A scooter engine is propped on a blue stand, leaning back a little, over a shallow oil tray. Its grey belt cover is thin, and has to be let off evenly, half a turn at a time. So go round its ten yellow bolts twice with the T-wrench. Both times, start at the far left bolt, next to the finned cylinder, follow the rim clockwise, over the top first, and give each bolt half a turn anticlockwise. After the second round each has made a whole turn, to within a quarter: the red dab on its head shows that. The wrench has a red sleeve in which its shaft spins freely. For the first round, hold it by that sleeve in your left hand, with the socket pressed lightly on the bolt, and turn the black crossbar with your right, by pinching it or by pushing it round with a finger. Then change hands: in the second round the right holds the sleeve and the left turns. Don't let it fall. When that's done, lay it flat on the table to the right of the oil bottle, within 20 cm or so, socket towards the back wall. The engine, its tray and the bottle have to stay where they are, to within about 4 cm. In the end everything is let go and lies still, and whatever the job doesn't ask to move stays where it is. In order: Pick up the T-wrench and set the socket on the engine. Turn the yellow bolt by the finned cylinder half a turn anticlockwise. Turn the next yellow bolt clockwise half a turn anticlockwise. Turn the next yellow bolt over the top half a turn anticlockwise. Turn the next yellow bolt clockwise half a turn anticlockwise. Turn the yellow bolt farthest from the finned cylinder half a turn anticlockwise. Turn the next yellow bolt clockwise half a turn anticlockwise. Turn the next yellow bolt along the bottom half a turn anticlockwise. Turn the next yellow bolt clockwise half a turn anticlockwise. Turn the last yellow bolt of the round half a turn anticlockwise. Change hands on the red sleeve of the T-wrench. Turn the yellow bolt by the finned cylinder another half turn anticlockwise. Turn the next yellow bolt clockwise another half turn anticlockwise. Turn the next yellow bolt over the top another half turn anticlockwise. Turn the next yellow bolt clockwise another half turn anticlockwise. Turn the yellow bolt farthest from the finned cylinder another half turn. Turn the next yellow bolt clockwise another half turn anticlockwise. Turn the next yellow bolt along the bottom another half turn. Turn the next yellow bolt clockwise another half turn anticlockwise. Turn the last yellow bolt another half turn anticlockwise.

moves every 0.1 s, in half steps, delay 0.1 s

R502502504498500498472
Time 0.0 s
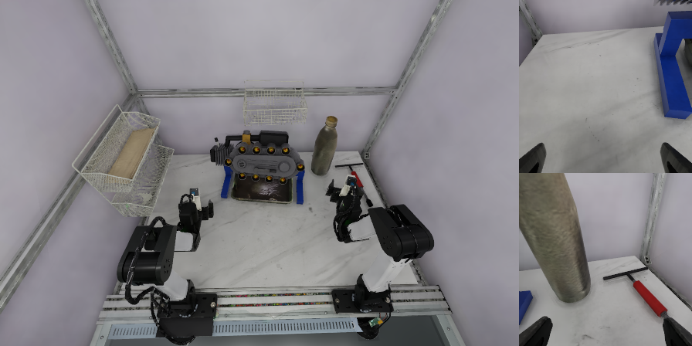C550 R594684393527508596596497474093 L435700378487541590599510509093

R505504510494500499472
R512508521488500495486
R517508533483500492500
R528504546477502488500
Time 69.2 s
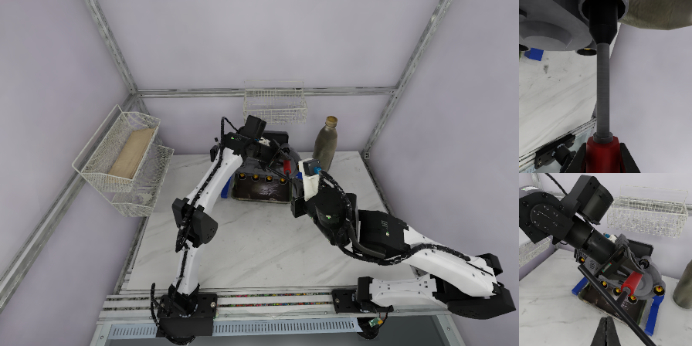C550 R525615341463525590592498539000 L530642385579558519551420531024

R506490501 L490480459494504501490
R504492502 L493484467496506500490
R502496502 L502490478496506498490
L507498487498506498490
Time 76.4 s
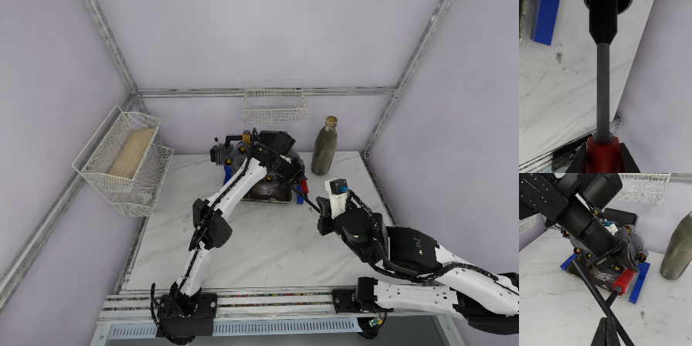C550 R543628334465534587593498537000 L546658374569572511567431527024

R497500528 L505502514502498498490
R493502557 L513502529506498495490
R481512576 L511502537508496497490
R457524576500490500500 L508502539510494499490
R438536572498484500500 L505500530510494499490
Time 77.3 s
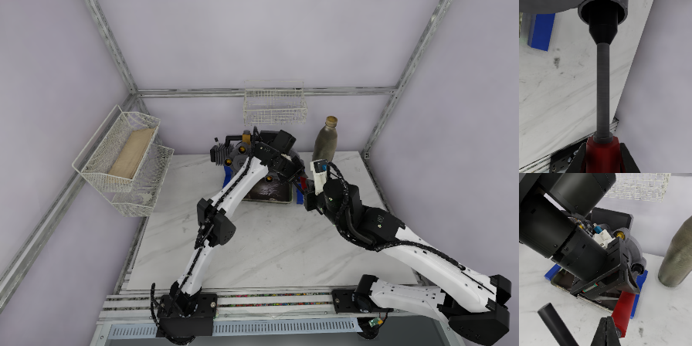C550 R536635355470537588594497534000 L547658377569571512567431527024

R416534480505492506500 L502500526512494499490
R433560470503494506500 L504498524510494497490
R451592466 L504498526510494497490
R485608463 L504498526510494497490
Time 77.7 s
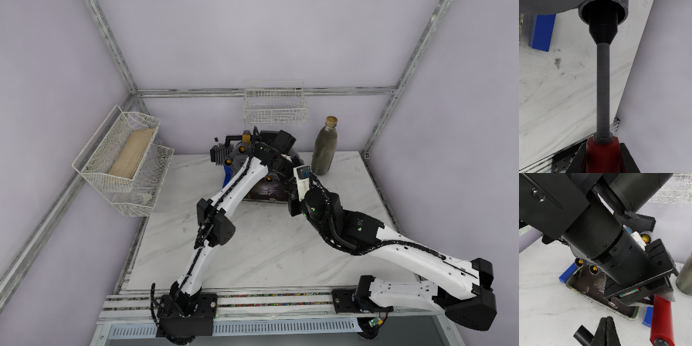C550 R526639351466534588593498537000 L547659377569572512567431526024

R508606461 L504498526510494497490
R543592462 L504496524510494497490
R569578464 L504496524510494497490
R588554474 L505496516506496497490
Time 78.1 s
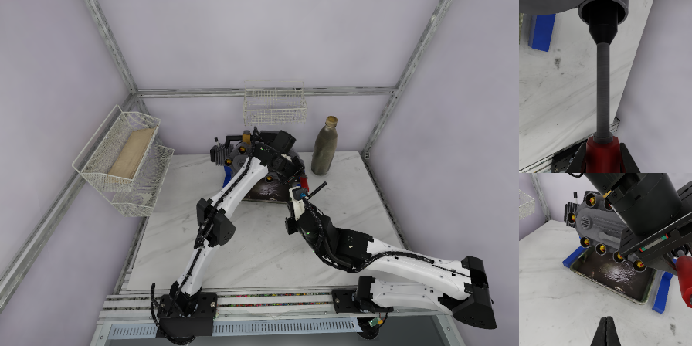C550 R526653344463535586592498540000 L547659377569571512567431526024

R599540483 L505494508504498496490
R592520496498504496500 L505494508504498496490
R581514503495502490500 L503494510506498497490
R553514503495498486500 L503496510506498497490
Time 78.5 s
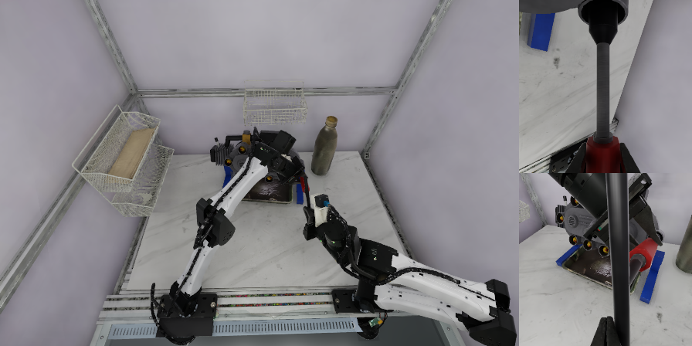C550 R541653342463531588592504538000 L547658377569571512566430528024

R537516507495500484500 L501496510508500499490
R514518483497500486500 L502496504506502499490
R498514460497502490500 L502494498
R502482436499504494500 L499490486502504498490
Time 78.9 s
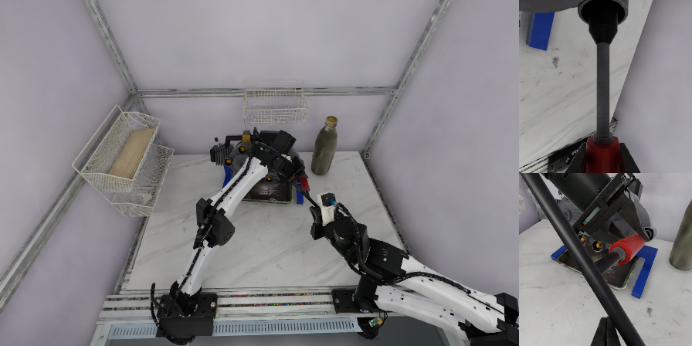C550 R544655340464535587592499539000 L547658377570571512566430528024

R515450422 L499486472500506498490
R524404456502510500500 L497480464500506498490
R527380491502514498500 L496474454498508500490
R522392522499516494500 L494470454498506500490
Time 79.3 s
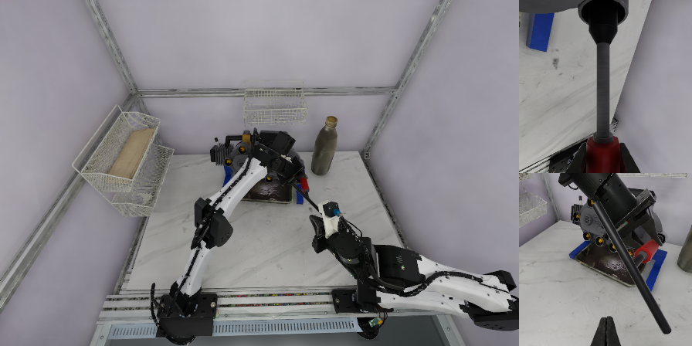C550 R542638330459530586591504541000 L547659377570570513566430526024

R505418528499510486500 L494468456498504500490
R502472518496504482500 L492468459
R503502506497498484500 L492468461
R502520498495496486500 L493468463
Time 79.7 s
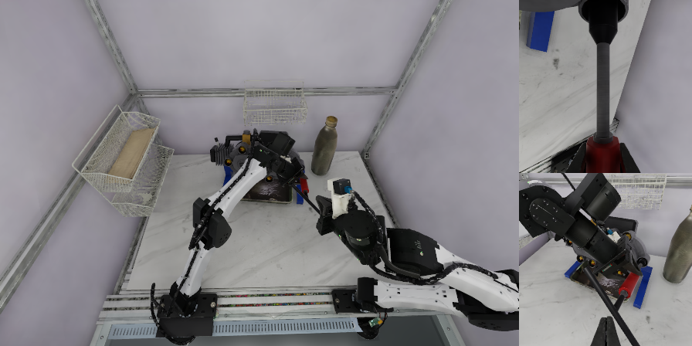C550 R542626334466531589593501536000 L547659376570570513566429525024

R504518496497496490500 L493468463
R502514496497496492500 L491470469
R500512496497496494500 L496478476
R500510496498496496500 L501490488
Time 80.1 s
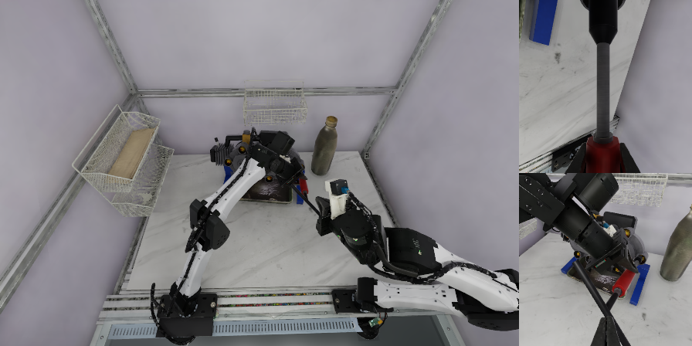C550 R542627334466533588593499536000 L545654373570571513566430526024

R500508498 L506502495
R500506500 L506510499
R500506500 L506508501
R498506500 L506508501
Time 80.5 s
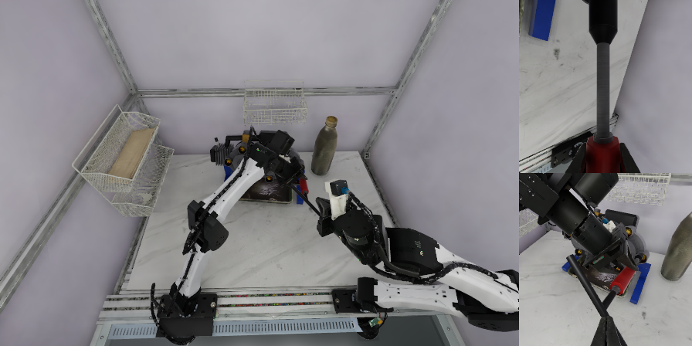C550 R543628333465533588593499537000 L545654372570571512566430526024

R498506500 L506508501
R498506500 L506508501
R498506500 L506508501
L504508502
L504506504
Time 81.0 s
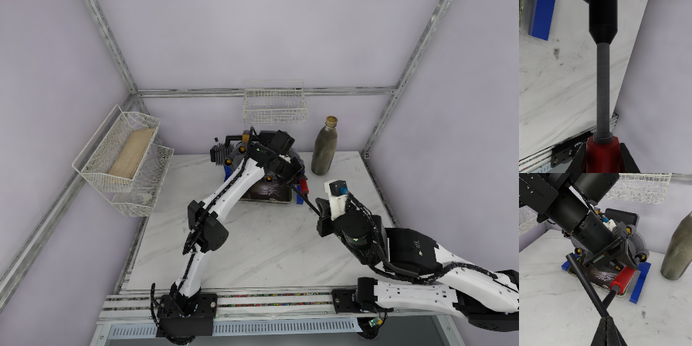C550 R543629333465534587593498537000 L545654371570571512566430526024

L504506504
L504506504
L504506504
L503506506
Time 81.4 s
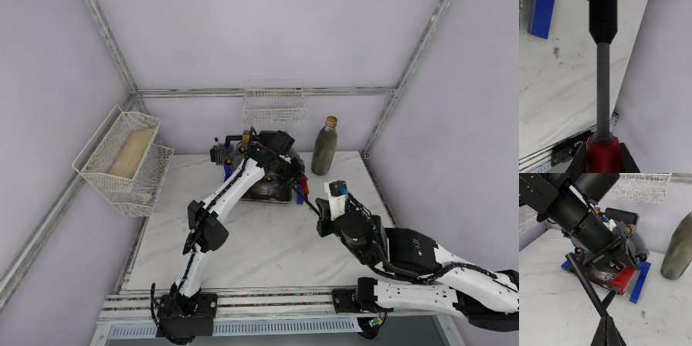C550 R543629333465534587593498537000 L545654371570570512566430526024

L502506504
L500504502
hold
hold
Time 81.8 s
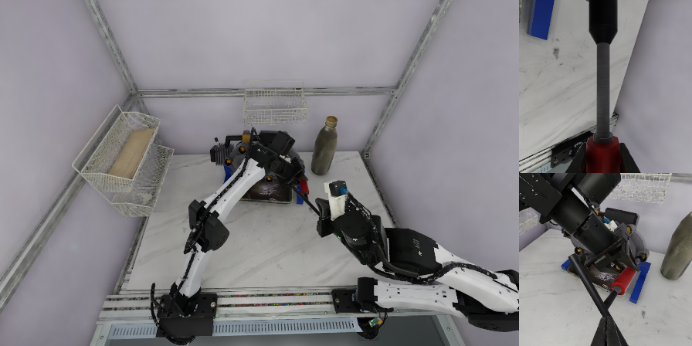C550 R543629333465534587593498537000 L546655372570571511566430526024

hold
R490510497 L494498501508504503490
R477520494504500502500 L490500501515506507490
R457542488508500503500 L469518491515510515490
R440552483511502507500 L448532481518514520490
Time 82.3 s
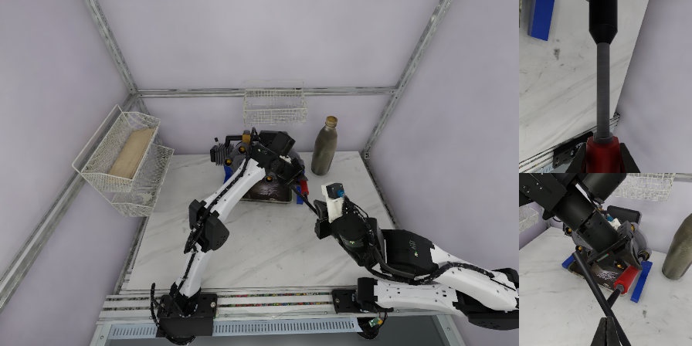C550 R541632332464534587592497539000 L546657372569571511568431524024

R432554484513506511500 L423540469517516527490
R430550486516508517500 L408530462520518526490
R445534491514510519500 L409514472520514522490
R459516494514510521500 L412514482516510519490
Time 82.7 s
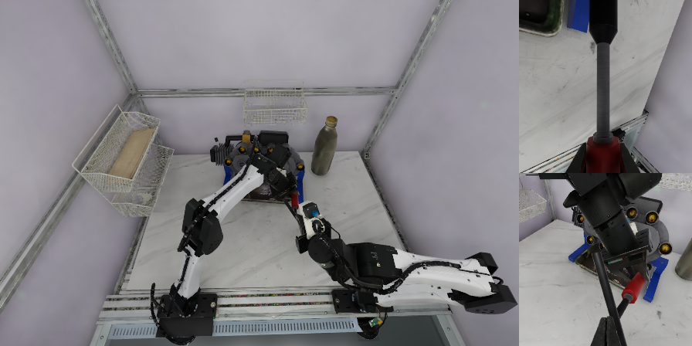C550 R528648328463531587590491542000 L536671363558581503580442517024

R480486502510510521500 L438502506511502513490
R492480505508510517500 L461498516507498507490
R501482506505508512500 L477490512502496504490
R502488504503506508500 L482492506498496504490
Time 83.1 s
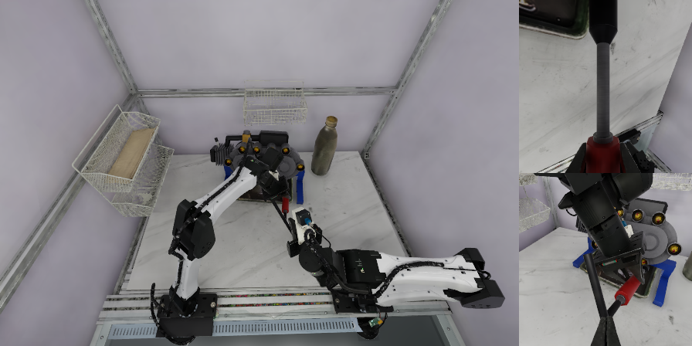C550 R525647328463525589592496539000 L530673364556583505582444515024

R504492502502504504500 L484492503
R504496502 L484492503
R504496500 L484492503
R502498500 L484494501498496504490
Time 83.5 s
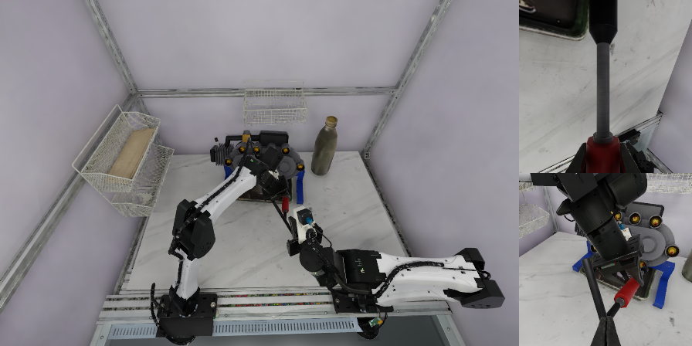C550 R525646328464524590593497538000 L530673364556583505582444515024

L482494502498496504490
L482494502498496504490
L484494501
L486494501
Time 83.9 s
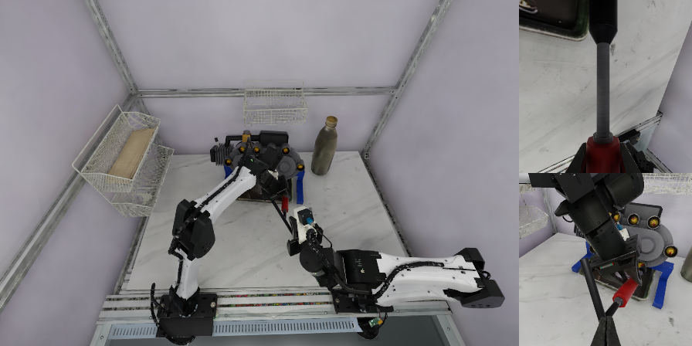C550 R525646328464524590593497537000 L529673364555583505582445516024

L492496499
L494500499
hold
hold
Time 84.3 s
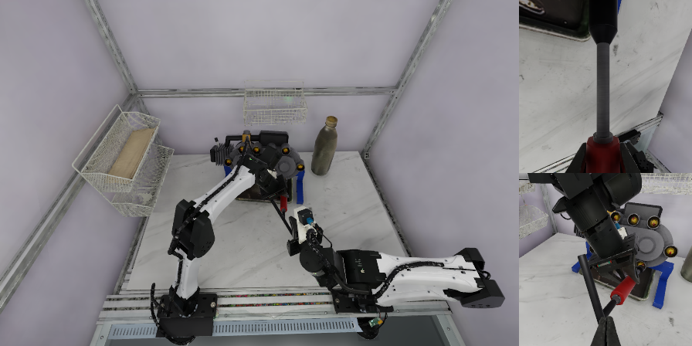C550 R525646328464524590593498537000 L528672364554584505582446516024

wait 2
L497498508500498500490
L494498519500496500490
L496500520
L500504522
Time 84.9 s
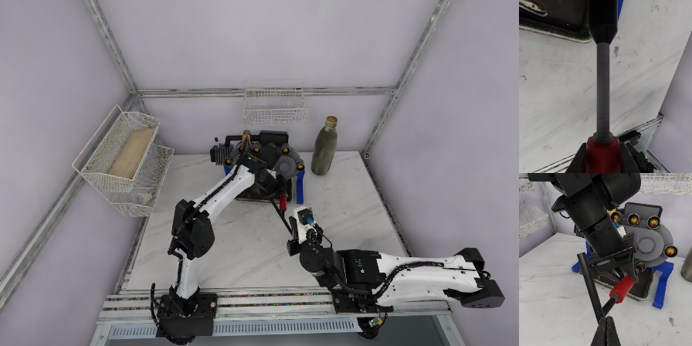C550 R525646328464524590593498537000 L527671366554584507582445517024

L504516518
L505524514
L505524510
L505518508
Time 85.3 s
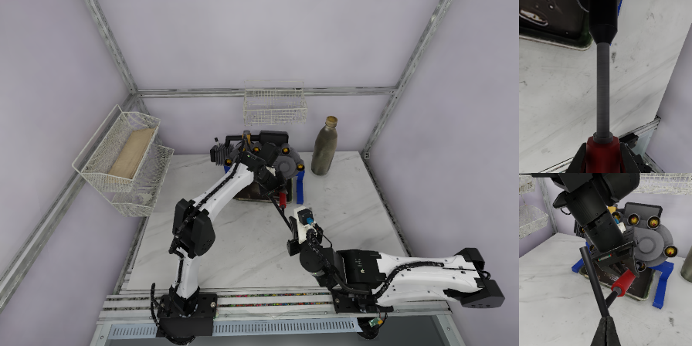C550 R525646328464524590593498537000 L527672368554584507582445518024

L505512506
L505510506
L505512506
L503514506
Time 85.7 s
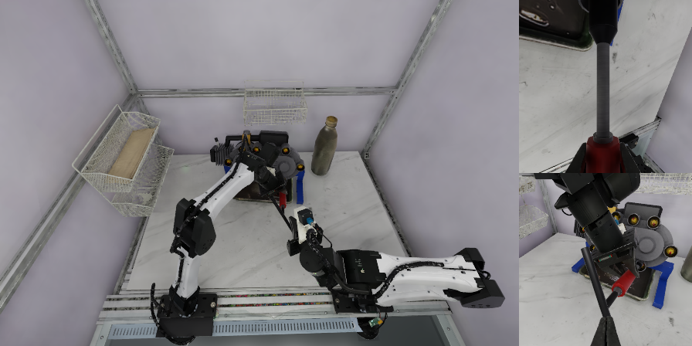C550 R525646328464524590593498537000 L527672368554584507582445518024

L502512504
L502510502
L502506502
hold
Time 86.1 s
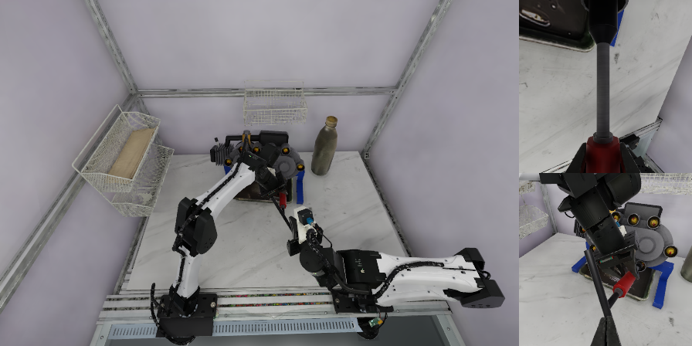C550 R525646328464524590593498537000 L528673368554584506582446519024

hold
hold
R517496527498500500500 L507502515502498498490
R533490555 L513504529
R519496577 L513504537508496497490
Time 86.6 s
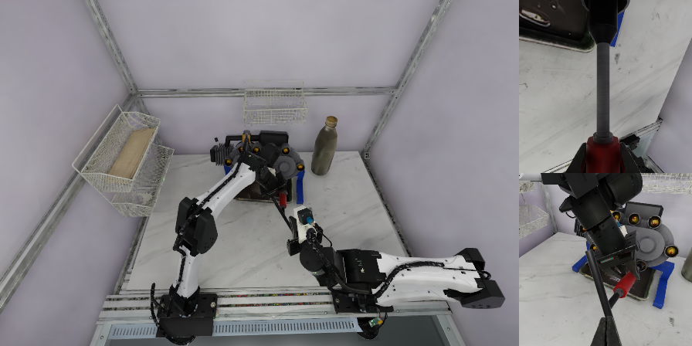C550 R527646332466525591593497536000 L528674369554584506582446519024

R491502579 L510504539510496499490
R454512572500488500500 L507496528510498497490
R442518572500488500500 L505496528512498497490
R432502548500488504500 L504496526512498497490
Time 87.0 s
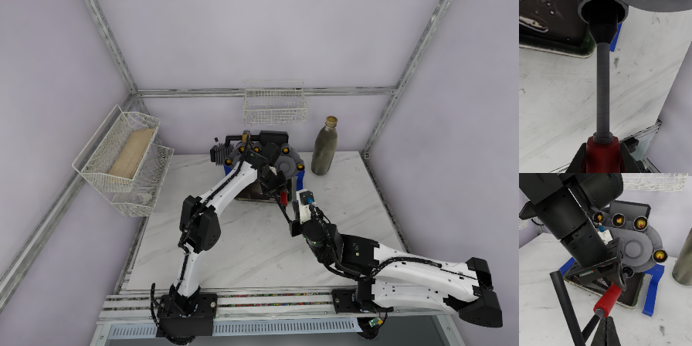C550 R527650345470528591594495533000 L529675371553584506582447520024

R426482525503488510500 L504496526512498497490
R416470506507490513500 L504496526512498497490
R409468496507494515500 L504496526512498497490
R408496484507494515500 L506496526510496497490
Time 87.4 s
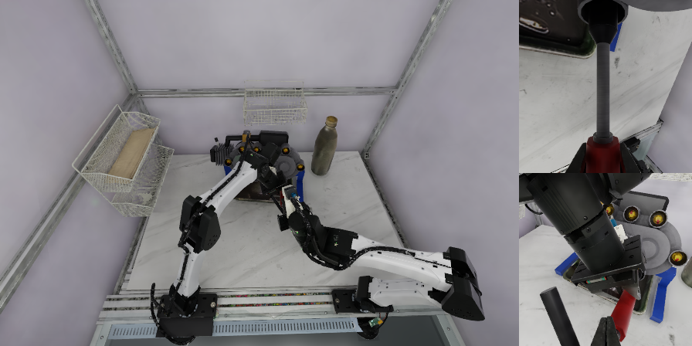C550 R519652349470529591594493533000 L528675371553585505583447517024

R411524476503492514500 L508494525510494495490
R437552470501494512500 L510494525510492495490
R463564467501498510500 L510494525510494495490
R497576466501502506500 L508496525510494497490
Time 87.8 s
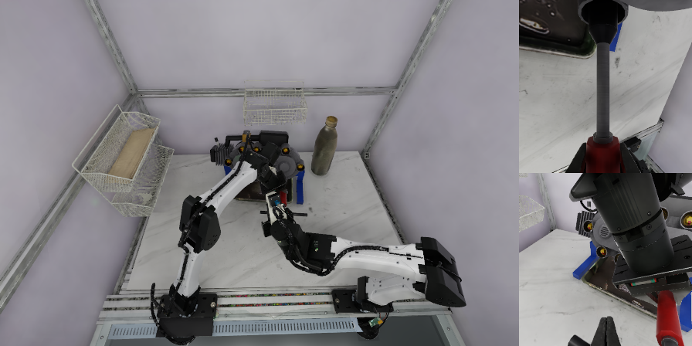C550 R507658344464526590592496538000 L528675371553585505583447518024

R517582466 L508496525510494497490
R544576472 L508496525510494497490
R562564476500506504500 L508496525510494497490
R583538486500508504500 L508494517508496495490
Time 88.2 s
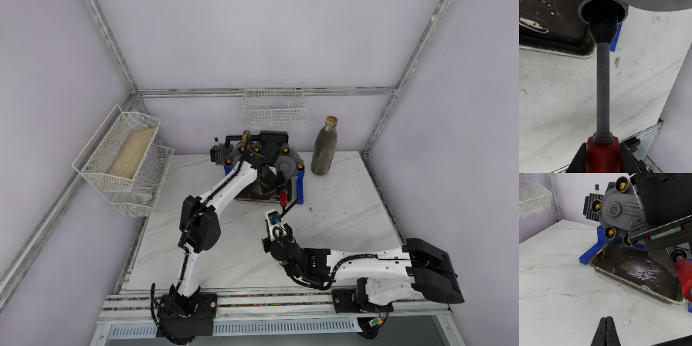C550 R508670337461527588591496541000 L529675371553585506583447518024

R596512493503510508500 L507492509506498495490
R587484502505508510500 L505494510506498497490
R579474509505508506500 L503496510506498497490
R558474515502508502500 L503496510508500497490
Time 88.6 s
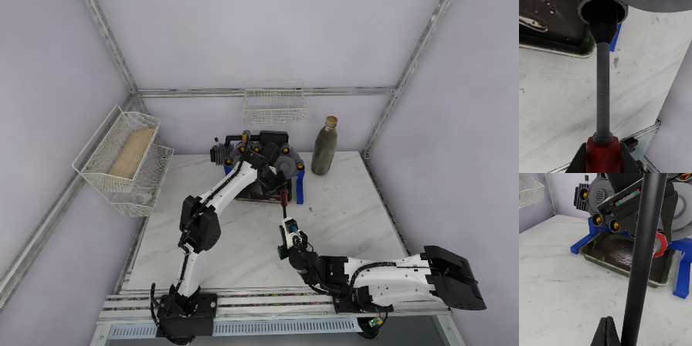C550 R523673334461525589592499540000 L529675371554584506582446520024

R540480516502506498500 L503496510508500497490
R515496493501506494500 L502496504506502499490
R501500470502506496500 L500496500506504499490
R507478443502508496500 L499492486504504500490
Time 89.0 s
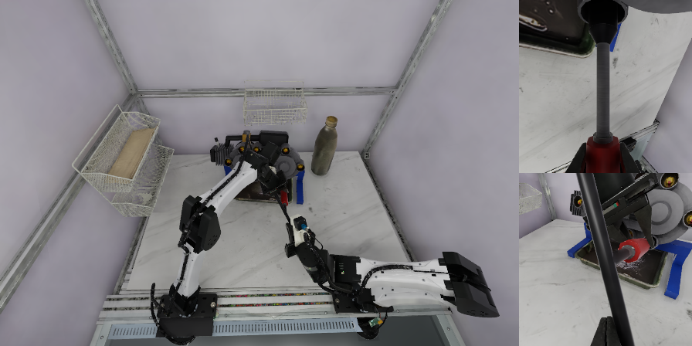C550 R525671333462526589592498540000 L529674371554584506582446521024

R515450426502508500500 L495488472502506498490
R518396458502512504500 L495482462502508498490
R524362494505514506500 L494476452500508500490
R520366526504516502500 L494472454500508500490
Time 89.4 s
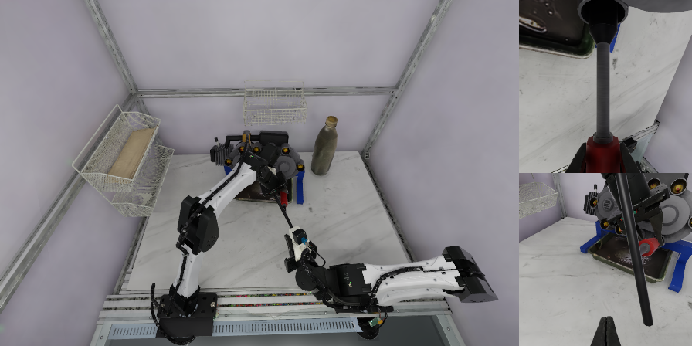C550 R523659323459525588591500542000 L529675371555583507581445520024

R515386535504512496500 L492470455502506502490
R513436527503508490500 L490470457
R507474513503502488500 L492470461
R502500504501500488500 L493470463
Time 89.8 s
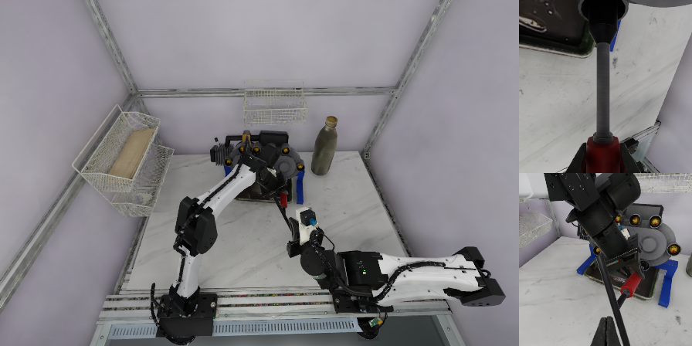C550 R525644327464523590593502537000 L529675370555583508581445518024

R500502502501500492500 L493472463498506500490
L495472462498506500490
R500494502 L493474469
R500494502 L494482476
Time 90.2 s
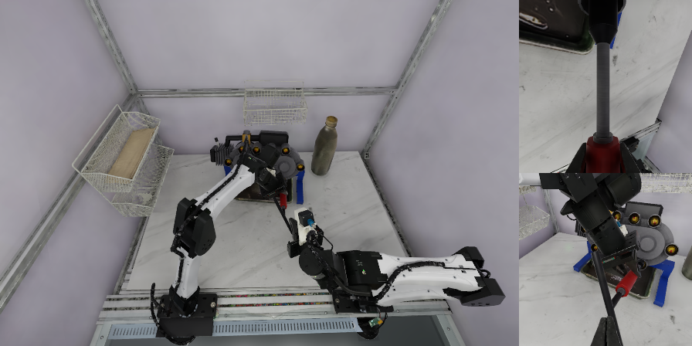C550 R525646327464524590593498537000 L528672368555583509581444517024

R500492502 L497496484
R500492502 L499512488492502503490
R500494502 L501516492492502503490
R500496502 L504514496494502503490
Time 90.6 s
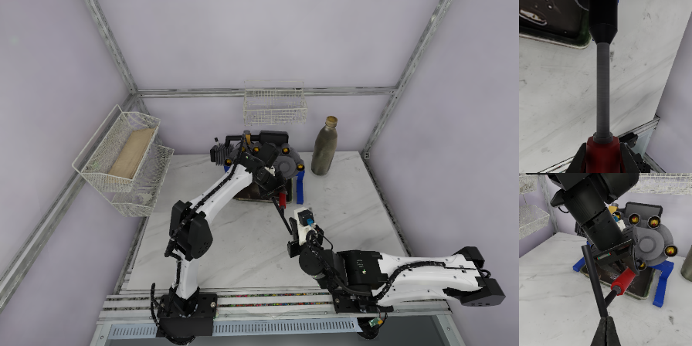C550 R525645327464524590593498537000 L527669366555583508581444517024

L504512500
L506510501
L506510503
L506508503
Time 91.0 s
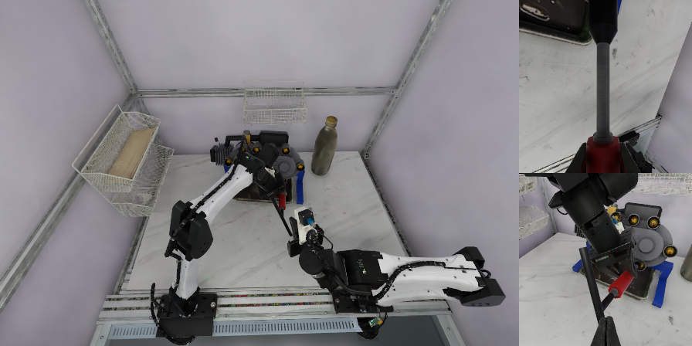C550 R525645327464524590593498537000 L527670365554584507582445517024

L506506503
L504500502
L504496502
L502494502
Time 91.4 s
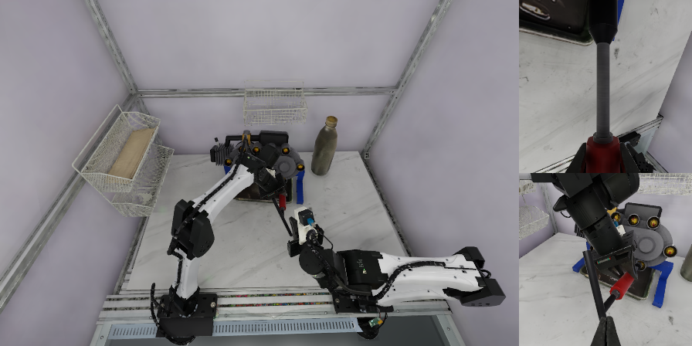C550 R525645327464524590593498537000 L527671365554584506582446517024

L502496502
hold
hold
hold
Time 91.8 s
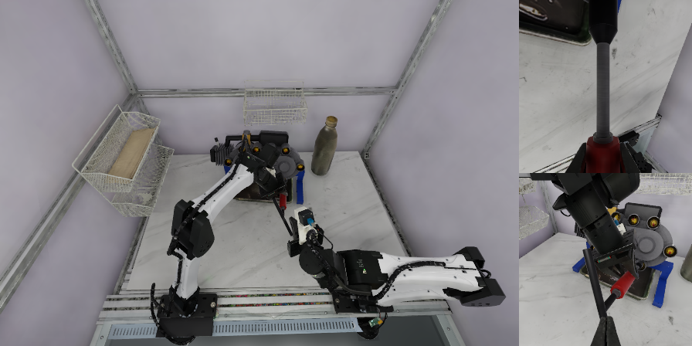C550 R525645327464524590593498537000 L527671366555584507582445517024

R482500502 L497494494504504496490
R466502505 L495488490505510491490
R441504509502498502500 L467488489505512489490
R423506511 L439484488505510488490
R425502511 L413478496507502487490
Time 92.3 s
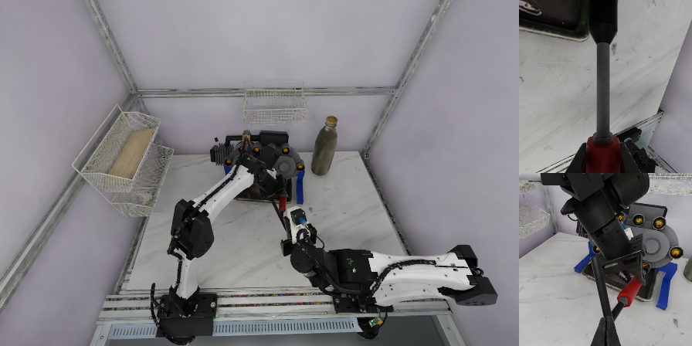C550 R518647328465524591593496537000 L526673363556582502582444513024

R434496508503498506500 L400472509509494489490
R462490503503500508500 L431476516507494491490
R482490502503500508500 L465488517506494495490
R494492501 L487500509500496500490
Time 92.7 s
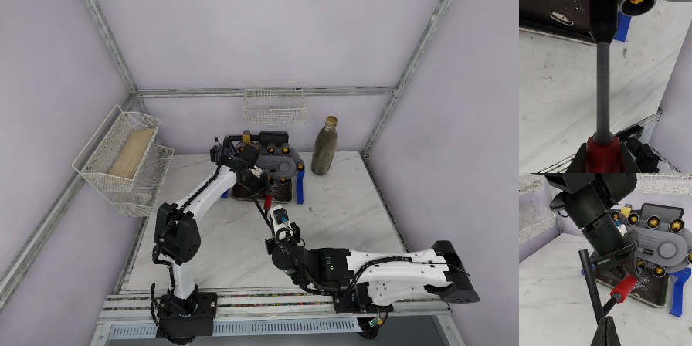C550 R510647329464523590593497538000 L513671367559581507579441516024

R498494500 L488506505496494502490
L490506503496494502490
L492506503496496502490
L492506501496496502490
